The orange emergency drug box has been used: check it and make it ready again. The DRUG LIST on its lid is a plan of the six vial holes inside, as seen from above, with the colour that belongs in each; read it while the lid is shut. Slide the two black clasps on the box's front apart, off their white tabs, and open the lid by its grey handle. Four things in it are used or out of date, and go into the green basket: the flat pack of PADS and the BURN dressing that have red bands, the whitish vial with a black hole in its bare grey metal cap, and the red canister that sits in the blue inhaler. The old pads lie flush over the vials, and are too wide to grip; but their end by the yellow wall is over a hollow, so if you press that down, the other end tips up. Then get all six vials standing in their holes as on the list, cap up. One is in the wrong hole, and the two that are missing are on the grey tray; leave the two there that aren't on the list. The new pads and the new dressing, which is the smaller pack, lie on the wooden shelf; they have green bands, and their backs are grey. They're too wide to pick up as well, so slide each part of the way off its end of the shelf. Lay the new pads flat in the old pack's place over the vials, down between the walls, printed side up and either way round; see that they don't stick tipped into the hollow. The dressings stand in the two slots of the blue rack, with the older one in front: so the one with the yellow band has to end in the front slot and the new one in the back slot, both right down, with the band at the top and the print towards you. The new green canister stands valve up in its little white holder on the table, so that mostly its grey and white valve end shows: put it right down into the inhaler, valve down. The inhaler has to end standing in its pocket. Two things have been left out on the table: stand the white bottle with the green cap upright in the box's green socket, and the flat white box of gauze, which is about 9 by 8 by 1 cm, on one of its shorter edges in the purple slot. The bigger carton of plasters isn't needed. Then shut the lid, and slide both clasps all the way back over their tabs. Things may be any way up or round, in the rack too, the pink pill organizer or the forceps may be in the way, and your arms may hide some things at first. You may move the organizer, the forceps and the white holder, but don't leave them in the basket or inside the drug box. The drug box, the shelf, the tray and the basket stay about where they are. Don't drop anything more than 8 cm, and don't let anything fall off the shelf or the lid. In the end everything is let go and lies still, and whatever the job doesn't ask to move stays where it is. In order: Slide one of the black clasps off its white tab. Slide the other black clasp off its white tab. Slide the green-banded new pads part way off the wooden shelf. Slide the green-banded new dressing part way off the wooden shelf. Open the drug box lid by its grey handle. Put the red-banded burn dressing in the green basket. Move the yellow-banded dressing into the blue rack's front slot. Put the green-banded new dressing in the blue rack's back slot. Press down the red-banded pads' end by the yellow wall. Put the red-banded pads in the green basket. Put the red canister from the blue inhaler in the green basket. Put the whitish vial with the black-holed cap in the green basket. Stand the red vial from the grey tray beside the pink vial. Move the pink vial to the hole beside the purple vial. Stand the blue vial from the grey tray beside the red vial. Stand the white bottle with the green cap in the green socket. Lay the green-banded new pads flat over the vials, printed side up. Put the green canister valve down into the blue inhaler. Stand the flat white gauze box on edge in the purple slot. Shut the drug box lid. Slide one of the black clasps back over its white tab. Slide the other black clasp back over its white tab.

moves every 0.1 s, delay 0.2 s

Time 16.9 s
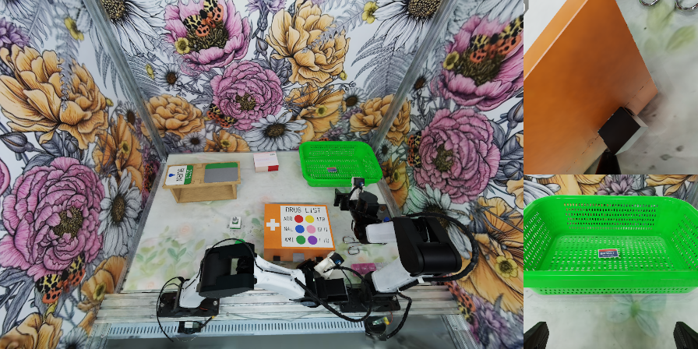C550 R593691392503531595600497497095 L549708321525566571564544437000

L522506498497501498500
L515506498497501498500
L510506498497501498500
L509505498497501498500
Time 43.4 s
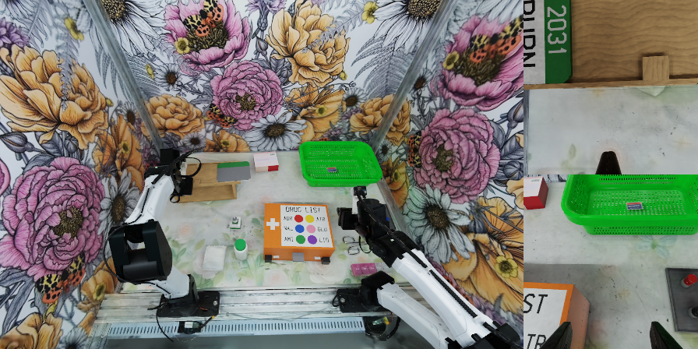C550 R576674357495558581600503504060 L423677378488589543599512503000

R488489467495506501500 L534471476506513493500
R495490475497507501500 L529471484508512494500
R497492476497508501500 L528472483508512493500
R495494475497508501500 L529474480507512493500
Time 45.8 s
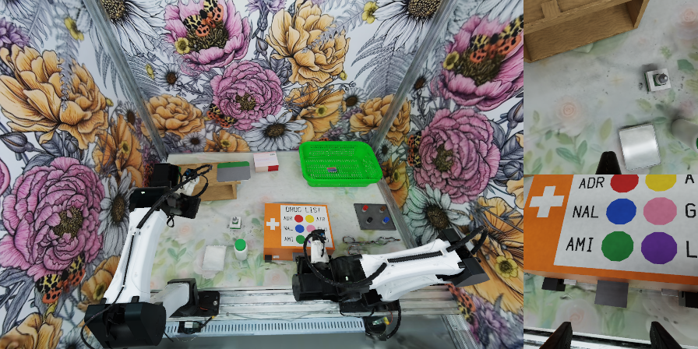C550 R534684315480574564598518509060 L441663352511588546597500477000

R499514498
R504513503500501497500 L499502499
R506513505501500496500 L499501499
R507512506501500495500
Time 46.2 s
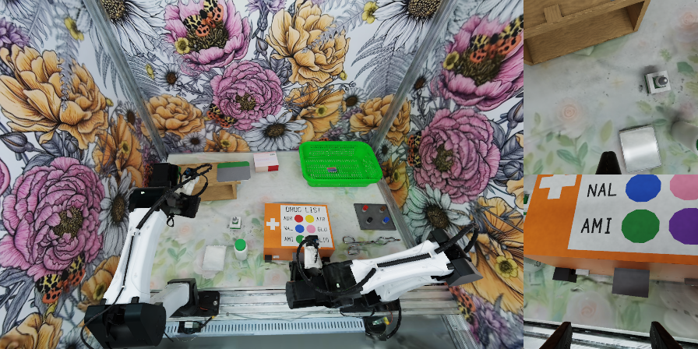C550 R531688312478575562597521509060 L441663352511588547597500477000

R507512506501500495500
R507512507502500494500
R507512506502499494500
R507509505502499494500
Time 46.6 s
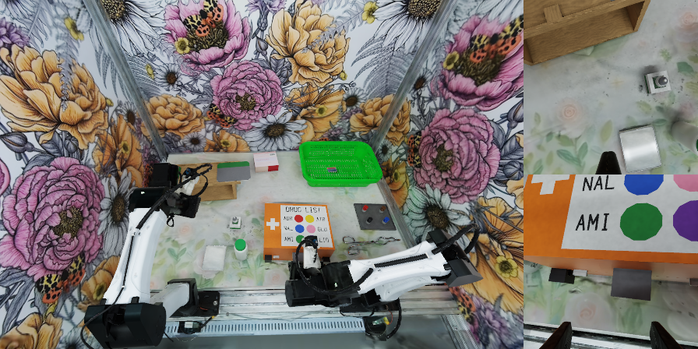C550 R531690314478575562597521508060 L441663352511588547597500477000

R507506504502499494500
R508504503502499494500
R509504503501499494500 L500502499
R509503503501500494500 L500502499
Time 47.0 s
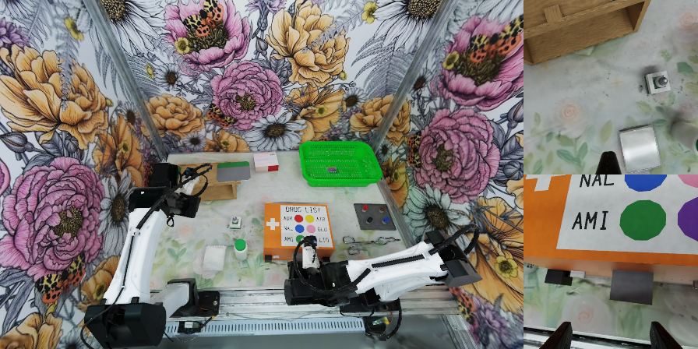C550 R530692314478575562597521509060 L441663352511588547597500477000

R510503503501500494500 L499502499
R508503502502500495500 L500502499
R507503502501500496500
R506502502501500497500
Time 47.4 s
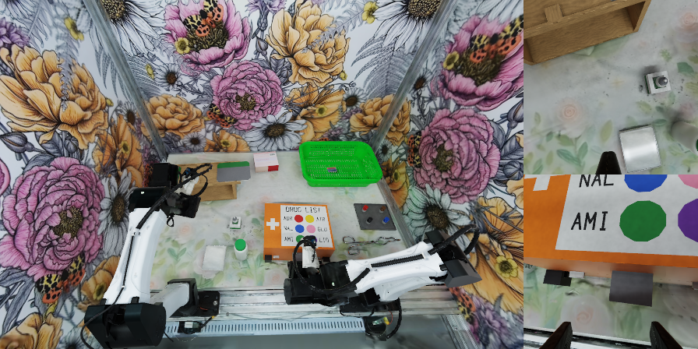C550 R531692314479575562598520509060 L441663352511588547597500477000

R503500501
hold
hold
hold
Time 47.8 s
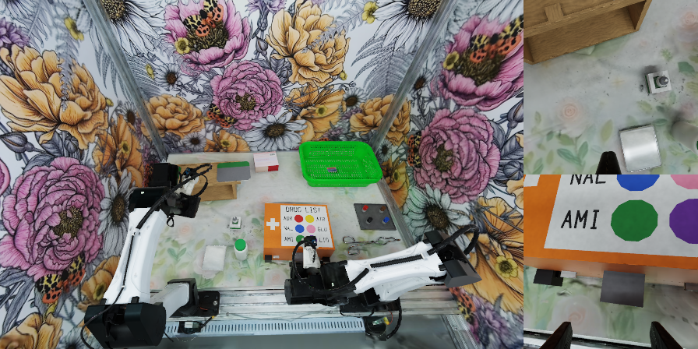C550 R532693315482576563598516509060 L441663352511588547597500477000

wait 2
R500500503501501499500
R500502505501501497500
R500503507501502497500
R500503508501502496500
R499502508501502497500
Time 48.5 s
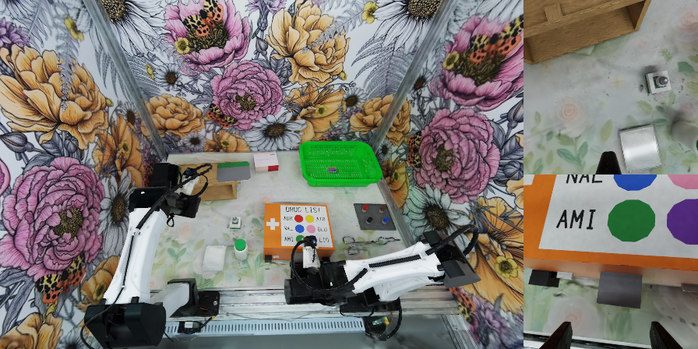C550 R533694316484576563599514508060 L441663352511588547597500477000

R498501507501502497500
R497501507501502498500
R496501507501502498500
R495500506501502499500
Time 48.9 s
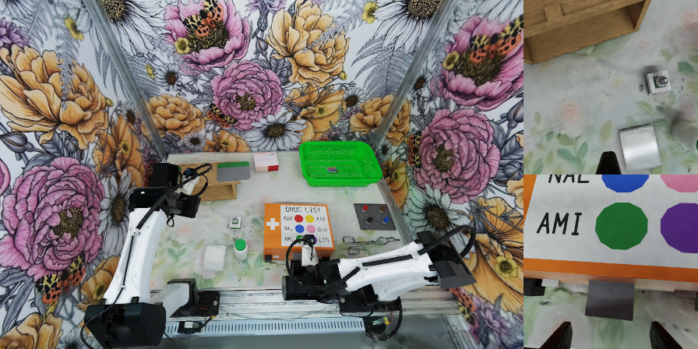C550 R534696318490576564600508506060 L441663352511588547597500477000

R494500506501503499500
R494500507501503499500
R494500507501503499500
R495500507501503499500
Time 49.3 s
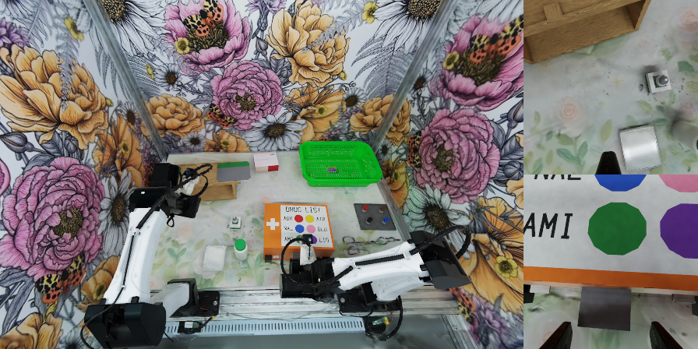C550 R534698319495577564600504503060 L441663352511588546597500477000

R495501507501503499500
R495500507501503499500
R495501507501503499500
R495501507501503499500
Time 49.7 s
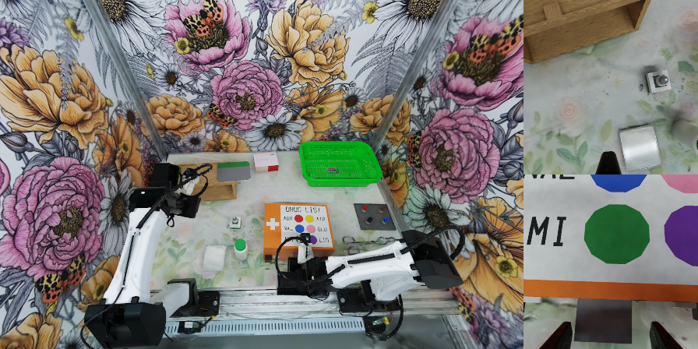C550 R535700321500577564600500500060 L441663352511588546597500477000

R495501507501503499500
R495499505
R494497504
R494496503
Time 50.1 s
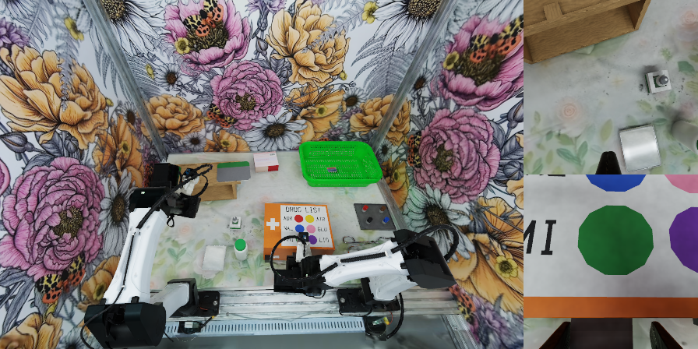C550 R535702323504577564600497497060 L441663352511588546597500477000

R495496502
R495496502
R495496502
R495496502
R497498502
hold
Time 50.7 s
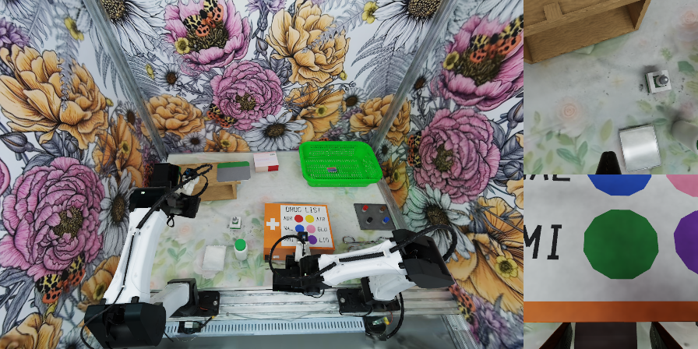C550 R534701323503576565600498497060 L441663352511588546597500477000

hold
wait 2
R500500500500500500495
R500500500500500500495
R500500500500500500494
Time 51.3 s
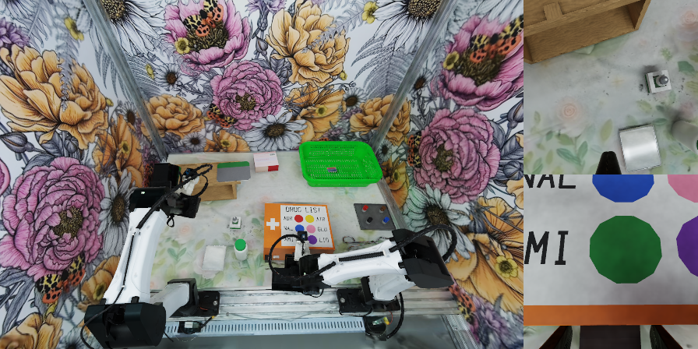C550 R533701323503576565600498497058 L441663352511588546597500477000

R500500500500500500494
R500500500500500500494
R500500499500500500494
R500500500500500500494
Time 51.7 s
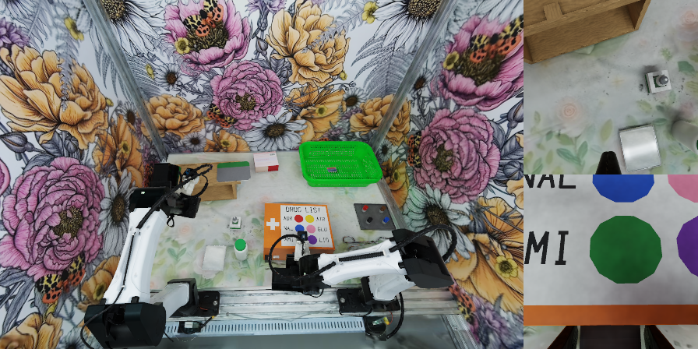C550 R533701323503576565600498497049 L441663352511588546597500477000

R500500500500500500494
R500500500500500500494
R500500500500500500494
R500500500500500500494
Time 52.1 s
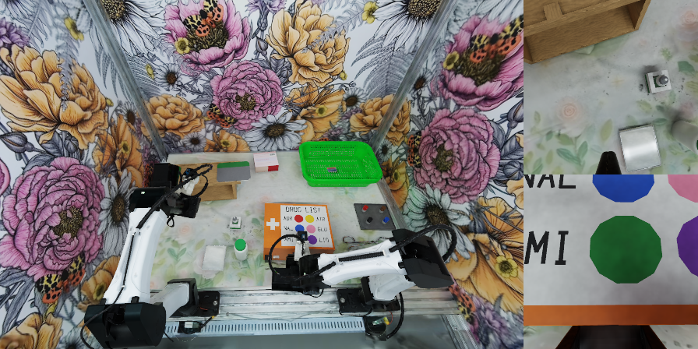C550 R533701323503576565600498497041 L441663352511588546597500477000

R500500500500500500495
R500500500500500500495
R501500500500500500507
R500500500
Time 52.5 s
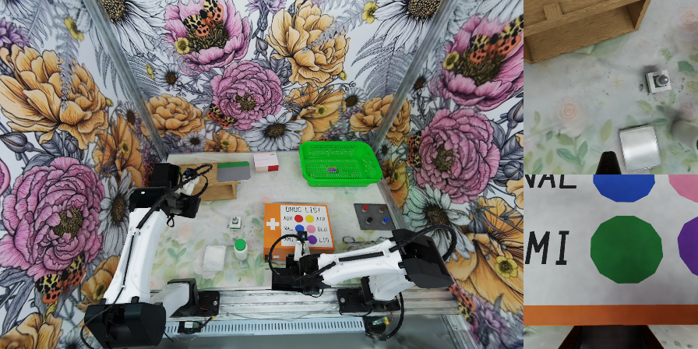C550 R533701323503576565600498497040 L441663352511588546597500477000

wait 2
R502497500499500499500
R504494500
R505486502499499497500
R507477504499499496500
R507464509499499496500
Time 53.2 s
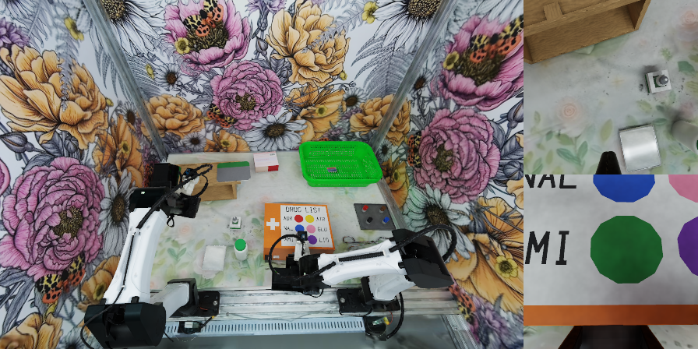C550 R533701323503576565600498497040 L441663352511588546597500477000

R507455513500498497500
R507446521501498498500
R506440528502498499500
R504437538503498499500
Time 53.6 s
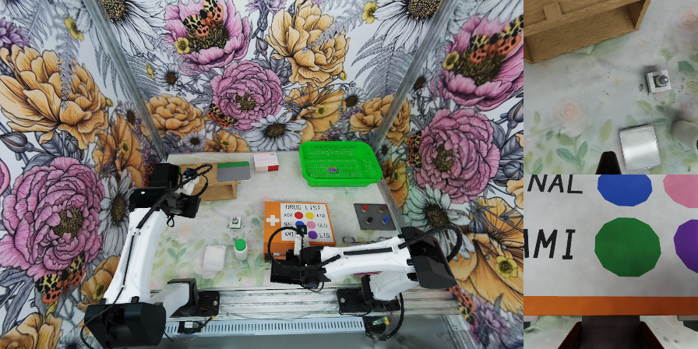C550 R533692326505579562600495498040 L441663352511588546597500477000

R503436546505498500500
R503441553506498501500
R502445559507498502500
R502454558507499502500
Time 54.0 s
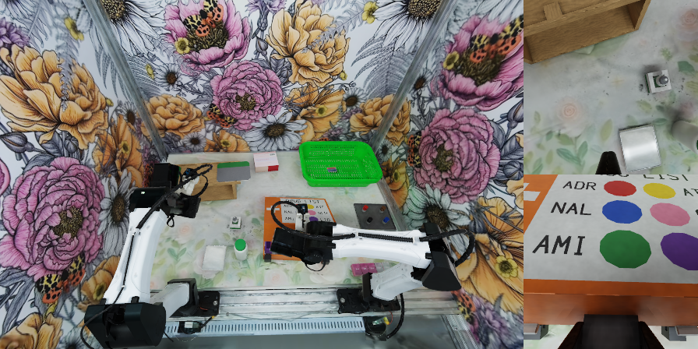C550 R533675336505581559600495499041 L441663352511588546597500477000

R501464555507499501500
R500474549505497499500
R499481548504497498500
R499485549504497499500
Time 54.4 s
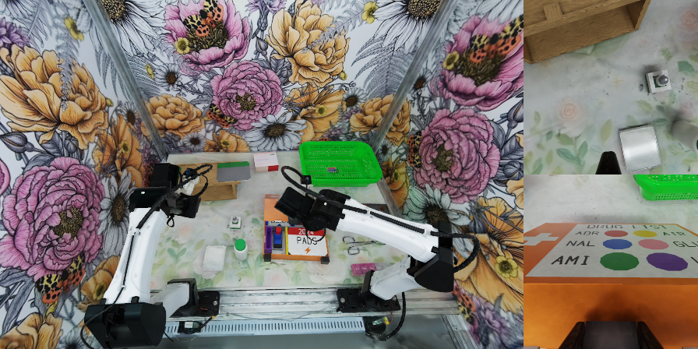C550 R534663353503578562600499497040 L441663352511588546597500477000

R499489549503497499500
R499494549503498499500
R499497550
R499501549
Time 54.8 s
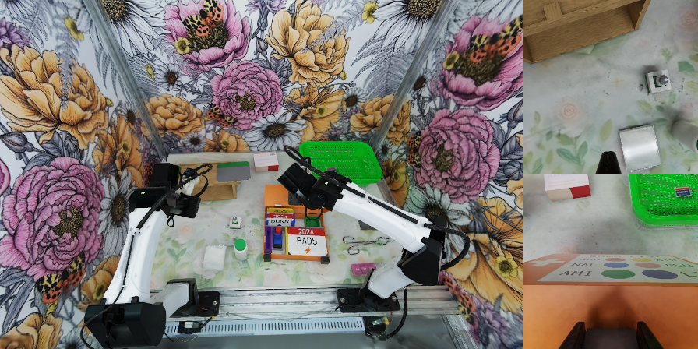C550 R534658368503577564600499497040 L441663352511588546597500477000

R500505549
R500509547500499500500
R499510540
R499512534
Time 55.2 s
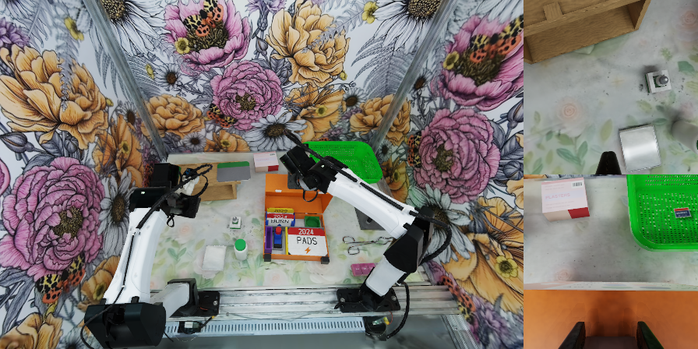C550 R535657383504576565600498497040 L441663352511588546597500477000

R499512528
R499512524
R499511519
R498511516
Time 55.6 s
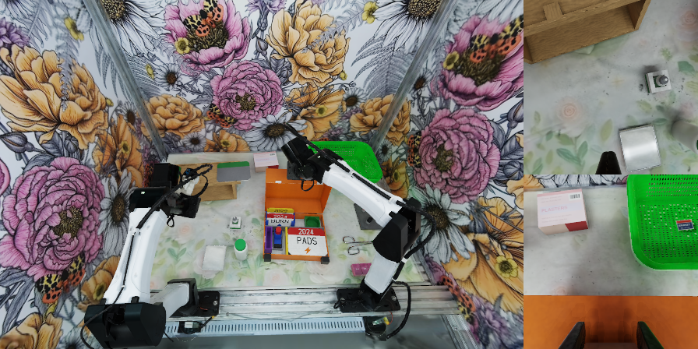C550 R536659392504576565600498497040 L441663352511588546597500477000

R498511513
R498511513
R498511512
R498510510
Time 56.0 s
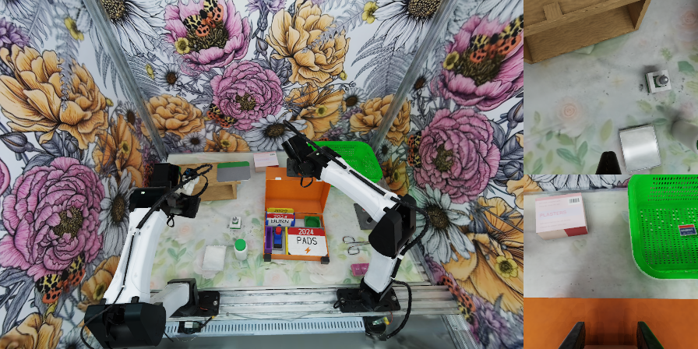C550 R536661396504576565600498497040 L441663352511588546597500477000

R499511510
R499511509
R499510508
R498509505
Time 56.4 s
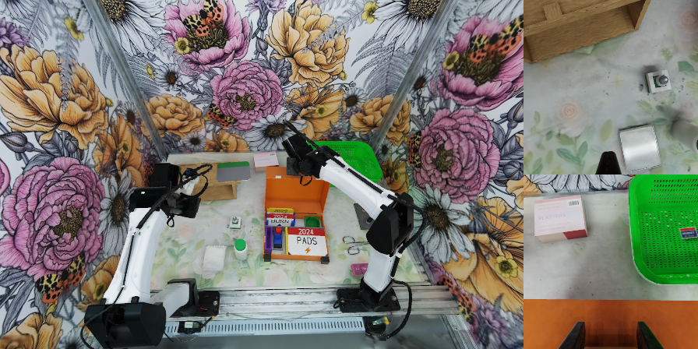C550 R536662398504576565600498497040 L441663352511588546597500477000

R498508503
R498508502
R498508502
R498508502
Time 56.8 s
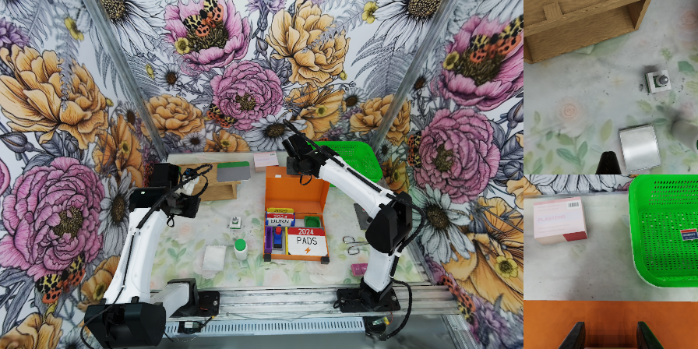C550 R536662399504575566600498497040 L441663352511588546597500477000

R498508502
R498507501
R498506499
R498505497
R498505496
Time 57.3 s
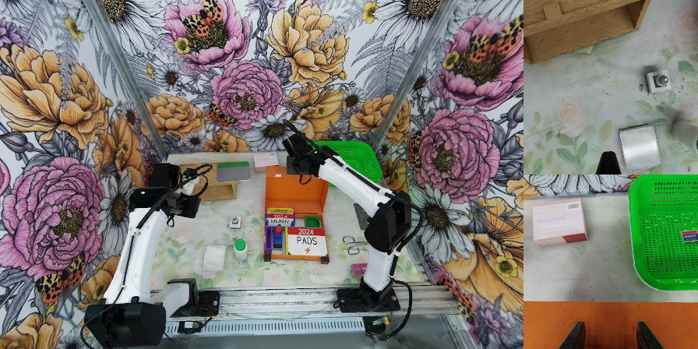C550 R536663400503575566600498497040 L441663352511588546597500477000

R499505496
R498505496
R499504496
R499504497
R500504497
R500504497
R500503498
R500503498
R500503499
R501503499
R500503499
R500503498
R500503498499501499518
R502504497499501499518
R502491491500501498511
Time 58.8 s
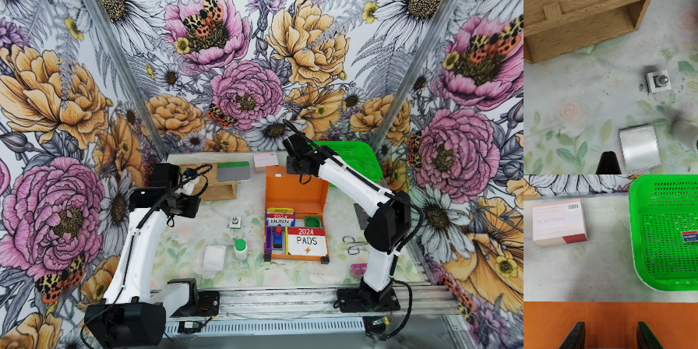C550 R536665399504577564600498497046 L441663352511588546597500477000

R500476483
R497466477502498499500
R494458472502496500500
R491460471502487499500
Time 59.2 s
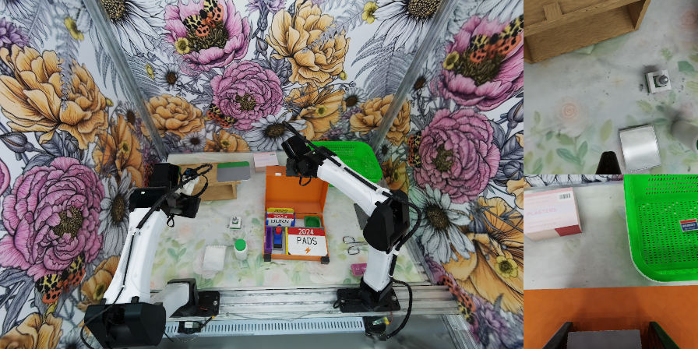C550 R536666397506578562600497493057 L441663352511588546597500477000

R491462474503480500500
R492469477503475499500
R491473481504473499500
R488473485506472499500
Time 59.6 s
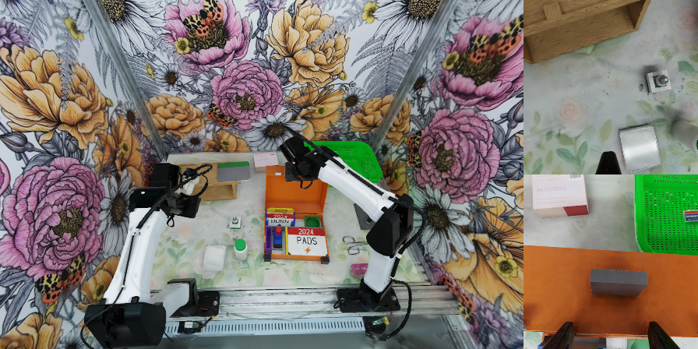C550 R535663387502583556600493507057 L441663352511588546597500477000

R485472487507471500500
R484471489508471501500
R483470490508471502500
R482471491509471502500
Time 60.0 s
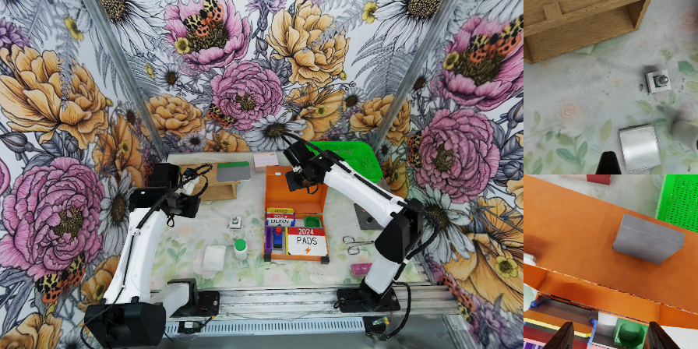C550 R534667380493588548594490532057 L441663352511588546597500477000

R481472491509471503500
R481474491509470503500
R480475491509470503500
R479476492509470503500
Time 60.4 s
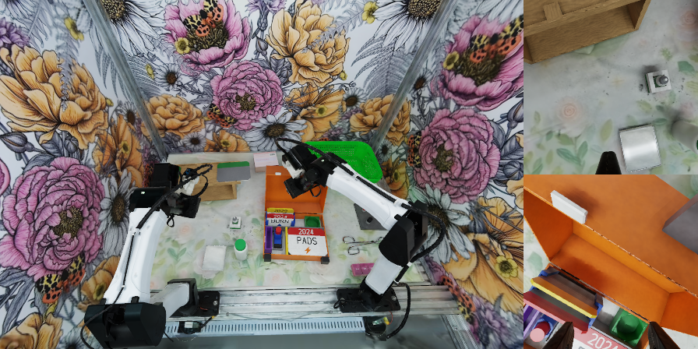C550 R531669375484590540583491554057 L441663352511588546597500477000

R479477492508470503500
R479480492508470503500
R479484492507470502500
R477488492507470502500
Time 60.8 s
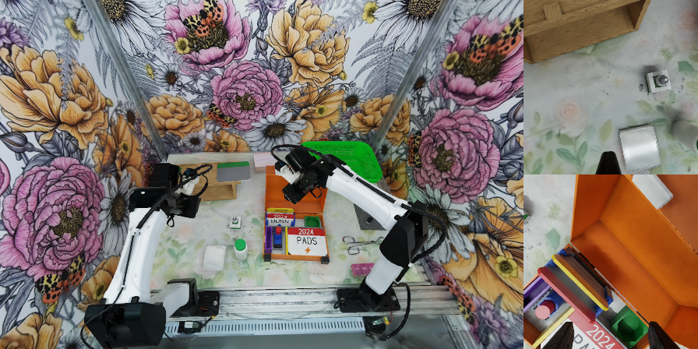C550 R528671370477592531567492574057 L441663352511588546597500477000

R476492492506470501500
R476498494506470501500
R476501495505471501500
R476501496505471502500
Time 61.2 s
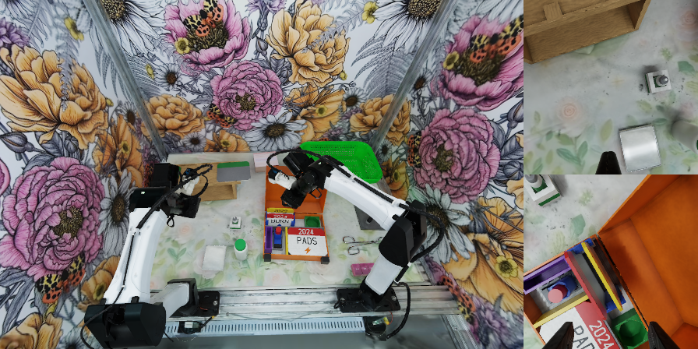C550 R524674365472594520546494589057 L441663352511588546597500477000

R475502496505471502500
R475502498506472502500
R475500501506475503500
R477495504507479505500
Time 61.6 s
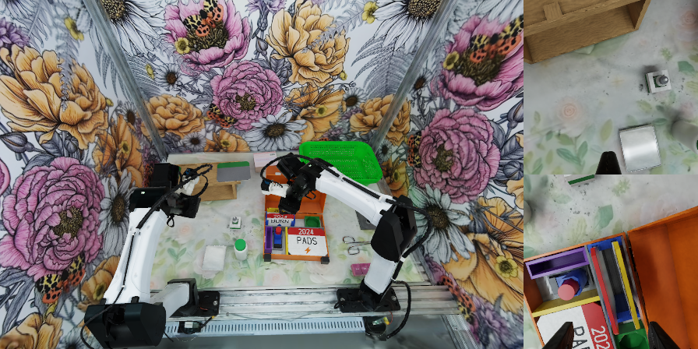C550 R520681361473596508523498597057 L441663352511588546597500477000

R479491507508485506500
R481487510510489507500
R482486511510493508500
R482489512510494508500
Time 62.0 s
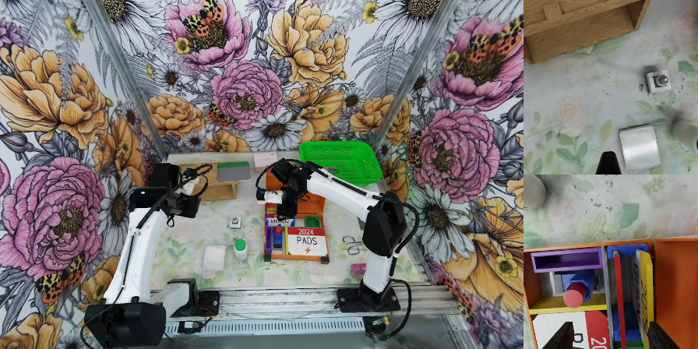C550 R518686359474597502510501599057 L441663352511588546597500477000

R483492511509495507500
R484493510509495507500
R483492511509496507500
R485489511509496507500
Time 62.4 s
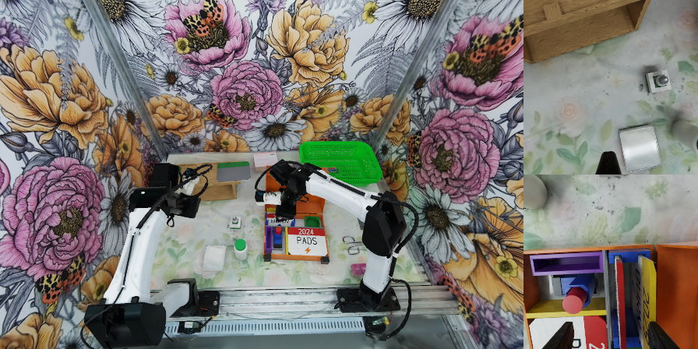C550 R516688359474596502509500600057 L441663352511588546597500477000

R485486512509496507500
R486485512508496507500
R486485512508496506500
R486485512508496506500
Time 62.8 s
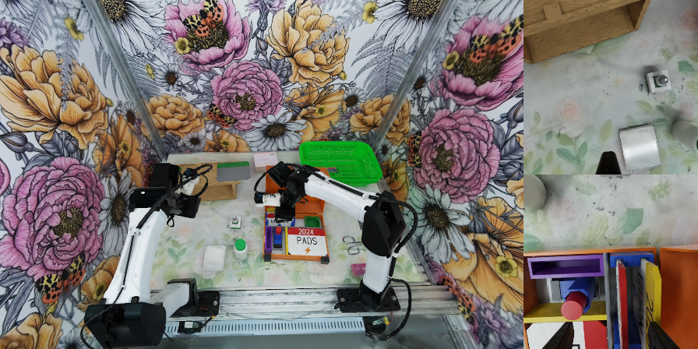C550 R516689359473596502508500600057 L441663352511588546597500477000

R486483512509496507500
R487482511508497507500
R490484509507498506500
R493486506505499504500
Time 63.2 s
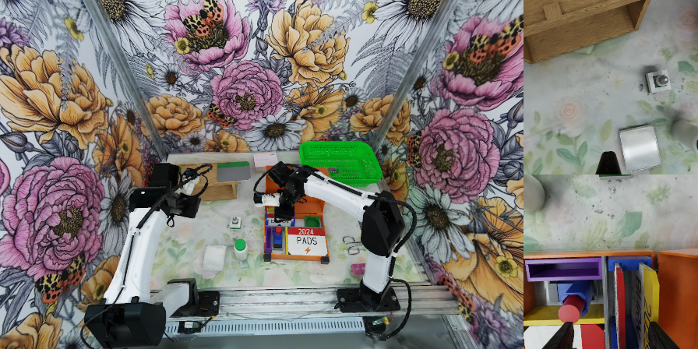C550 R514689360472596504506498600057 L441663352511588546597500477000

R497489503503499503500
R499491501
R501494500
R501495499
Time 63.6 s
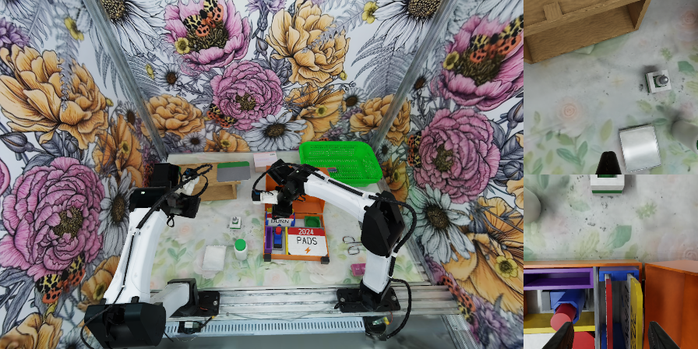C550 R512687362469595507505494600057 L441663352511588546597500477000

R501497499
hold
hold
R501502500
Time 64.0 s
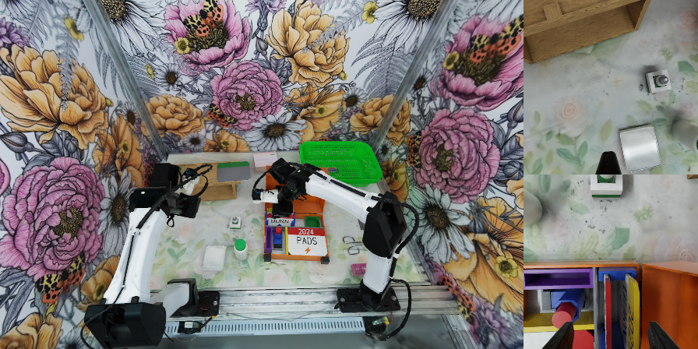C550 R512685362467594508505493600057 L441663352511588546597500477000

R501502500
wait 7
R499504499499501499495
R498507500499501498495
R498507500498501498494
R497510500498501498494
R496513501497501497494
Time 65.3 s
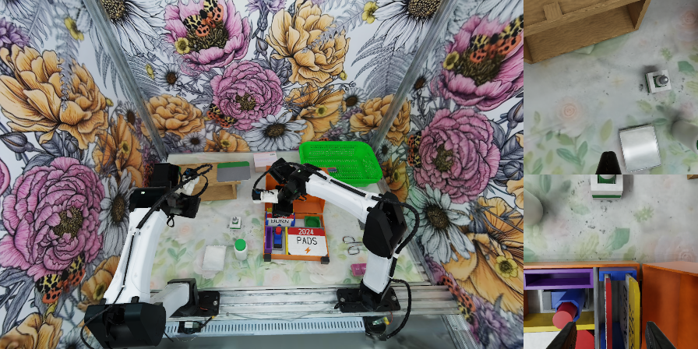C550 R512685362467594508505494600052 L441663352511588546597500477000

R496515500497501497494
R496517500497501497494
R496517499497501497494
R496516500497500497494
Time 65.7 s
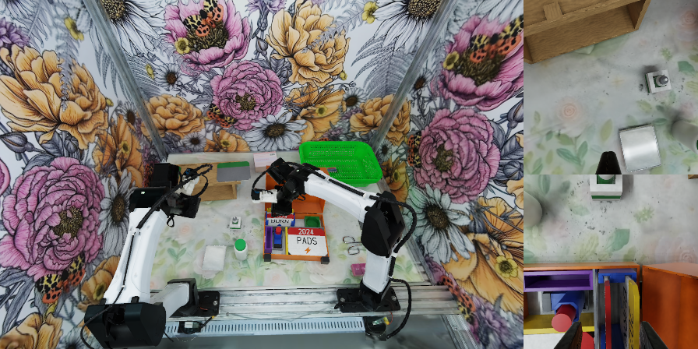C550 R512686362468595507505495600043 L441663352511588546597500477000

R496518500497500497494
R496518500497500497494
R496516500498500497494
R495516500498500497494
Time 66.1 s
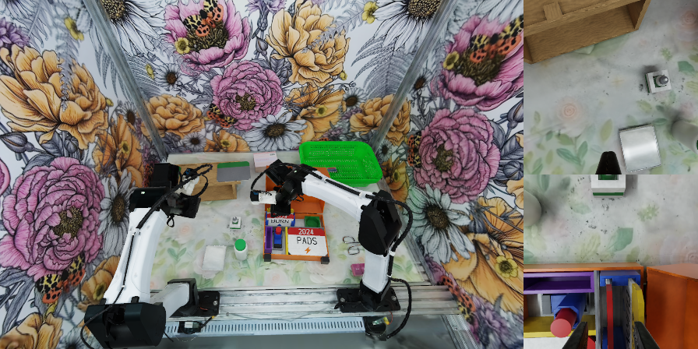C550 R511689362470595505505496600034 L441663352511588546597500477000

R495517501497500497494
R496516502498500497494
R496516501498500497494
R497517500498500497494
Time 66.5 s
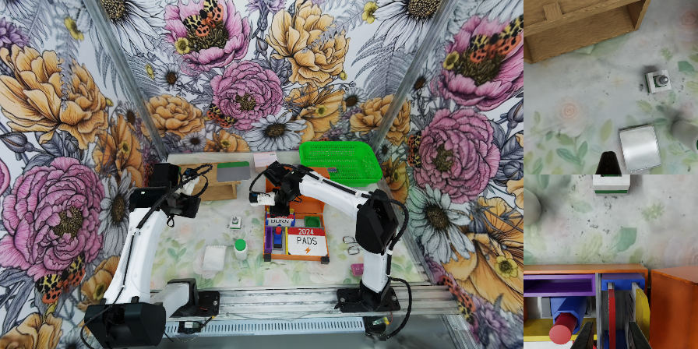C550 R510691362471596504505498600025 L441663352511588546597500477000

R496516500498500497500
R496517501498500497500
R496518501498500497500
R496516501498500497500
